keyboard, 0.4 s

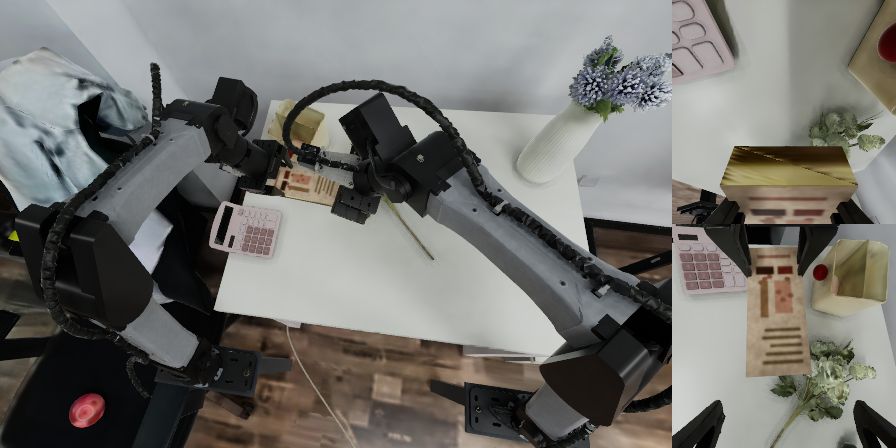R -18 514 300, -42 82 40, 32 -27 91, 93. L -150 582 351, 41 91 10, 28 -23 93, 57. Camera 716, -7 92 39, 100 7 0

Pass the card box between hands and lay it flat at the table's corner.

R> d1 f1 L> f1 x4
